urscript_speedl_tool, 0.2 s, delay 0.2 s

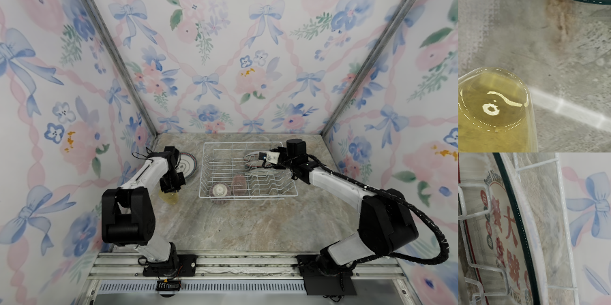R 212 631 494, -33 57 75, 16 -75 64, 30. L -251 716 340, -6 100 -2, 92 6 38, 5. Camera 796, 0 78 62, 100 0 0

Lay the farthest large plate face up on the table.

speedl(in_tool([0.000, 0.002, -0.002, 0.00, 0.00, 0.00]), a=5) # right
rq_move(174) # right
speedl(in_tool([0.000, 0.000, 0.000, 0.00, 0.00, 0.00]), a=5) # left
rq_move(255) # left
